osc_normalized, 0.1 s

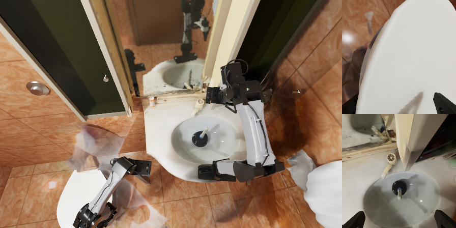R 280 -175 322, 48 0 -88, -2 -100 -1, 92. L -291 497 -382, -20 66 -73, 37 74 57, 90. Camera -136 24 931, 46 2 -89, 7 -100 2

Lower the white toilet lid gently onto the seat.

[0.000, 0.000, 0.000, 0.000, 0.000, 0.000, -1.00, -0.003, -0.042, -0.028, 0.005, -0.004, 0.003, -0.95]
